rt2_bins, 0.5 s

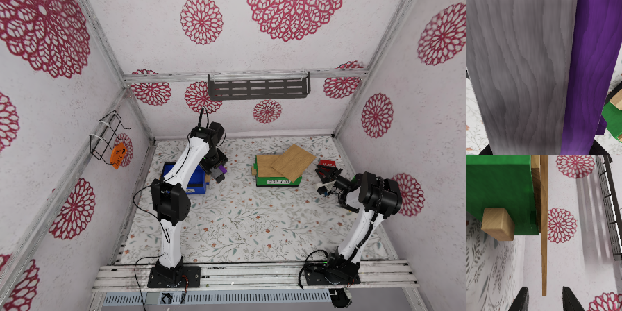R 434 -357 98, 73 68 0, 1 0 100, 30. L 395 142 175, 12 -8 -99, 60 -79 13, 63. Camera -115 52 888, 64 1 -77, -2 -100 -3

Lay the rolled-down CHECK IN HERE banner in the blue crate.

0 128 128 128 128 128 128 171 150 200 127 117 135 242 193
